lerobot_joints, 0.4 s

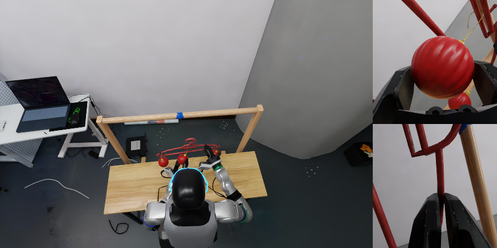R joints -14 -34 15 -32 -45 11 6, 328 -91 300, 88 44 19, -8 -26 96, 7. L joints -10 16 -35 0 -55 -32 -11, 297 30 208, 89 -35 31, -46 -59 66, 60. Camera -146 10 1238, 55 0 -83, -2 -100 -1
{"right_j1.pos": -13.9, "right_j2.pos": -34.1, "right_j3.pos": 15.3, "right_j4.pos": -32.4, "right_j5.pos": -44.6, "right_j6.pos": 10.9, "right_j7.pos": 6.1, "right_grip.pos": 9, "left_j1.pos": -9.5, "left_j2.pos": 15.9, "left_j3.pos": -34.7, "left_j4.pos": 0.5, "left_j5.pos": -54.9, "left_j6.pos": -31.8, "left_j7.pos": -11.1, "left_grip.pos": 75}

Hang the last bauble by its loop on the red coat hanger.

{"right_j1.pos": -14.7, "right_j2.pos": -33.3, "right_j3.pos": 15.6, "right_j4.pos": -33.1, "right_j5.pos": -44.9, "right_j6.pos": 11.1, "right_j7.pos": 5.7, "right_grip.pos": 0, "left_j1.pos": -11.0, "left_j2.pos": 17.5, "left_j3.pos": -34.0, "left_j4.pos": 1.4, "left_j5.pos": -56.3, "left_j6.pos": -31.5, "left_j7.pos": -15.6, "left_grip.pos": 62}
